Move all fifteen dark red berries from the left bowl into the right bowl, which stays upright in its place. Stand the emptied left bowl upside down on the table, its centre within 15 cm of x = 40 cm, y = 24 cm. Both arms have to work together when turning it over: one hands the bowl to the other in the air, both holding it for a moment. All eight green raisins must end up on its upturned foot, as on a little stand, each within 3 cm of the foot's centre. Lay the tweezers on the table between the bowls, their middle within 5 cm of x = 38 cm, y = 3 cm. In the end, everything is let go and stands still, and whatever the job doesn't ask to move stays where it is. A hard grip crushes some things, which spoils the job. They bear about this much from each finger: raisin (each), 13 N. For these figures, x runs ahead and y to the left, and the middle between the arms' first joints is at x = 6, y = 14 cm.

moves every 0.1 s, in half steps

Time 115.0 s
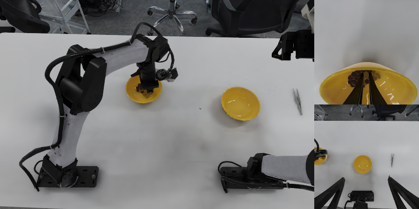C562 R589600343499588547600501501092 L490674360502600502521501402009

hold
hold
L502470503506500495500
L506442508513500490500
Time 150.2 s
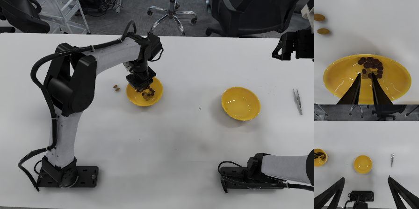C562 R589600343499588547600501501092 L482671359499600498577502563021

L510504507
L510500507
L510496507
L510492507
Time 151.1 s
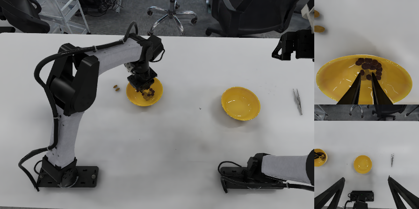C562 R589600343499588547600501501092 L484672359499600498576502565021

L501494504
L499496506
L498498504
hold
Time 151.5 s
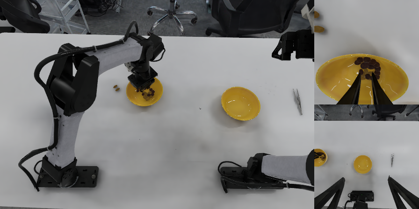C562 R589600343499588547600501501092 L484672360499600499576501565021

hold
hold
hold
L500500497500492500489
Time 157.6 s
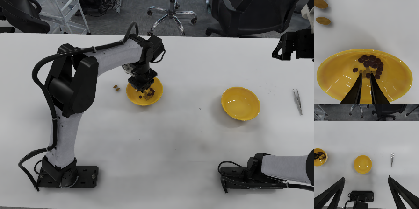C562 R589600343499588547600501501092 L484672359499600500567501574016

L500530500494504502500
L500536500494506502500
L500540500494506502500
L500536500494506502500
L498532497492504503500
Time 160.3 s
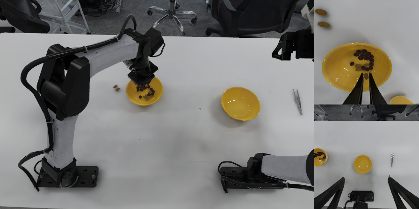C562 R589600343499588547600501501092 L486664361505600507570492571010

L502462503508500494500
L502462503508500494500
L502464503508500494500
L501472502506500495500
L500486500
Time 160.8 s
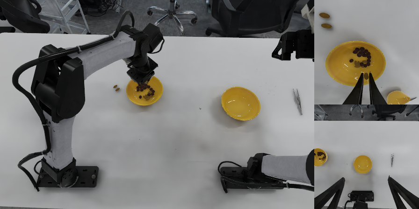C562 R589600343499588547600501501092 L487659362507599510569487571010

hold
L499506498
L499506498
L499506498
L499506498
L499506498
L499506498
L499506498
L499506498
L499504498
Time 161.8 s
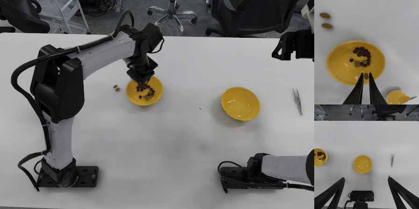C562 R589600343499588547600501501092 L486659361508599511569487571010

hold
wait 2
L476502518498512504500
L452500536498524507500
L447498542499528508500
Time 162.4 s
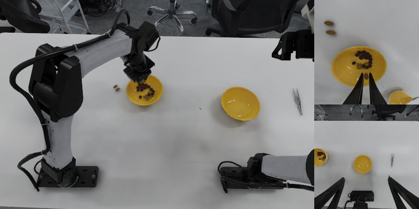C562 R589600343499588547600501501092 L482659364507599509572489568010

L445498553499536508500
L445502553498542511500
L451504549499540508500
L445508551499542508500
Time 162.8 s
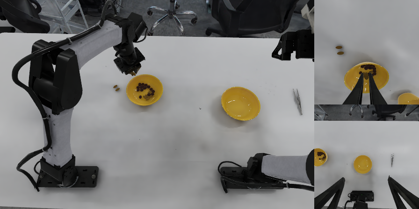C562 R589600343499588547600501501092 L473658371504600508583492556010

L442512553497546510500
L458512541498536507500
L463526535496532508500
L467536532493530508500
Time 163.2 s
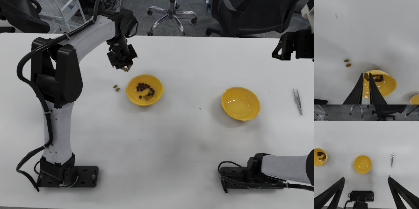C562 R589600343499588547600501501092 L465660377502600505591496542010

L473552530493526508500
L472560523490520507500
L482552516492514506500
L492542516496510505500
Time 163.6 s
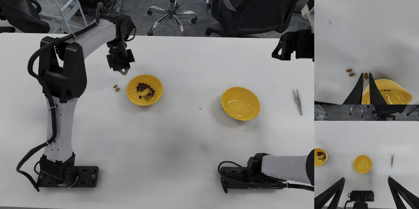C562 R589600343499588547600501501092 L462668378500600499594501535010

L495534516498506504500
L495532516
L495530514
L494528512498502504500
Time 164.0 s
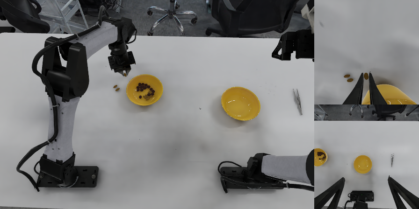C562 R589600343499588547600501501092 L462672379499600499595501533010

L493530508
L492534506495502504500
L493532508
L493524510
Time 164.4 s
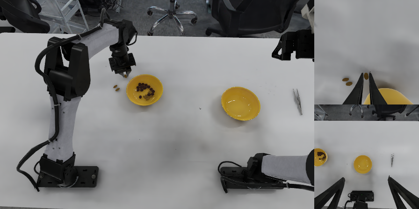C562 R589600343499588547600501501092 L462675379499600498595502532010

L493520508
L492518506
L492516506
L492516506
L492516506
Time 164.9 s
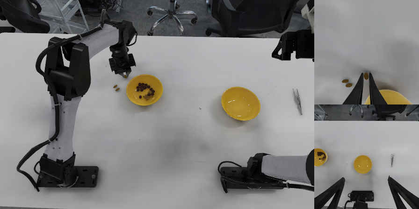C562 R589600343499588547600501501092 L462676379499600497595502532010

L495512506
L496504508
L498500507
L498500504
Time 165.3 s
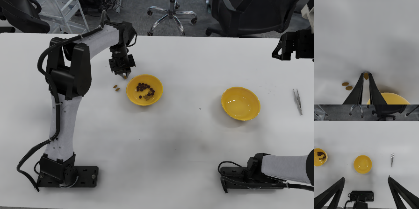C562 R589600343499588547600501501092 L461677379498600496595503532010

hold
hold
hold
hold
L500500500500500500505
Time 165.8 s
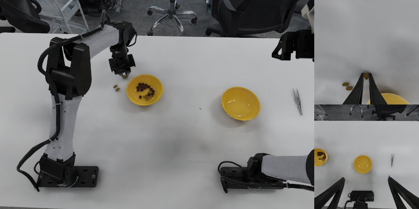C562 R589600343499588547600501501092 L461677380498600497595503532011

L500500500498500501505
hold
hold
hold
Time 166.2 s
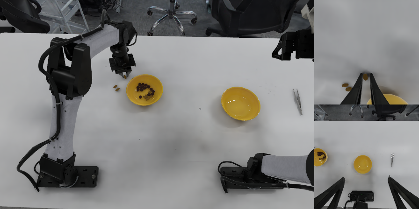C562 R589600343499588547600501501092 L461677381498600498595503532014

hold
L502462503508500497500
L506424511518500494500
L510392513524498492500
L514362515532498489500
L524378492524490492519
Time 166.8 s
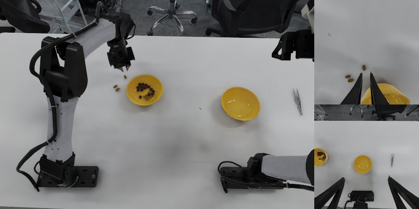C562 R589600343499588547600501501092 L462666383501600507595497532019

L534410462514482495519
L544452435500472497509
L555476417493468498500
L556482414493464498500
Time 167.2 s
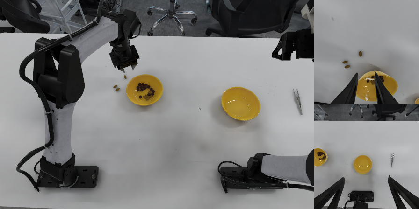C562 R589600343499588547600501501092 L468661375500600507591497541033

L551480415495460496500
L550476416496458498500
L549476419496458498500
L549488419494458499500
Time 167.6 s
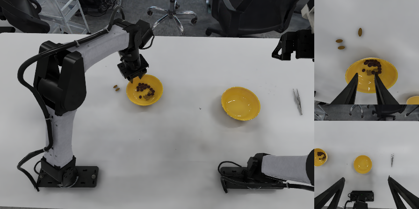C562 R589600343499588547600501501092 L476661364499600503584500554033

L543498423494460499500
L536500431494464499500
L523506450494472499500
L513510468497480500500
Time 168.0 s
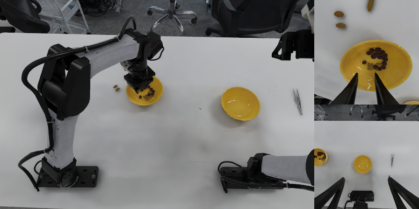C562 R589600343499588547600501501092 L481665355496600497575505566033

L509514478497486500500
L507518480497492500500
L509520478494494499500
L506524478493496500500
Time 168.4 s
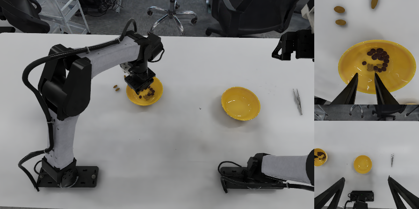C562 R589600343499588547600501501092 L481667354496600497572505570033

L506526478493496500500
L508528477493496500500
L508528477491496502500
L509524476493498500500
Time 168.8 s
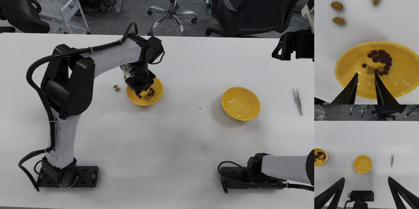C562 R589600343499588547600501501092 L481670354495600496571507570033

L509518478493498500500
L509512478
L507510480
L508508481
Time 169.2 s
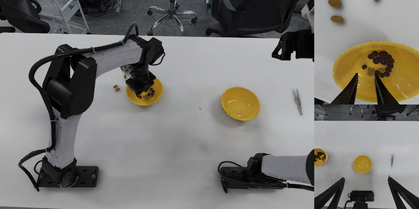C562 R589600343499588547600501501092 L481671354494600495571508570033

L508506481
L508506481
L507506482
L502506486
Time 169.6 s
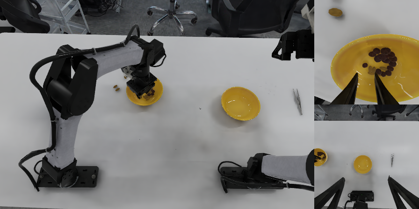C562 R589600343499588547600501501092 L482671352495600493570509570033

L500502493
hold
hold
hold
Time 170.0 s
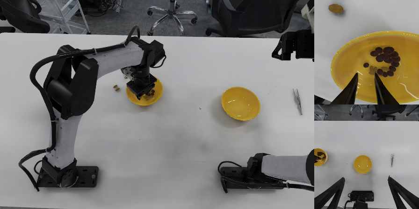C562 R589600343499588547600501501092 L482672351495600492570509571033

L500504500502500499512
L499510498502500499512
L499512498500502500505
L499510498
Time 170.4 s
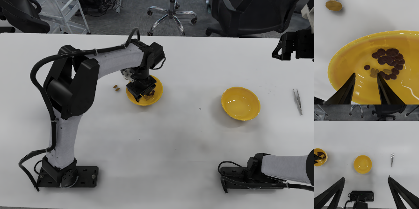C562 R589600343499588547600501501092 L482673350495600492570509571044

L501506502
L500504500
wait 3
L501504502
L500506500
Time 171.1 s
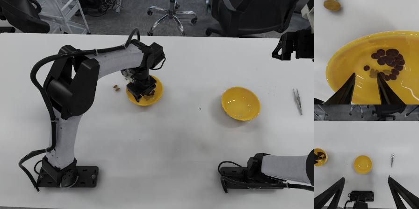C562 R589600343499588547600501501092 L482674351495600493570509571044

L500504500
L499504498
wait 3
L500504500
L500504500
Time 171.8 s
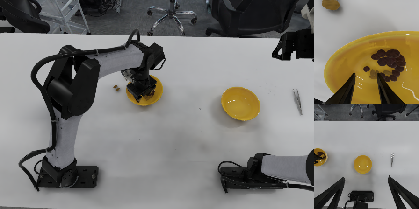C562 R589600343499588547600501501092 L482674351495600492570509571044

L500504500500500500521
L500502500500500500521
L498502497498500501510
hold
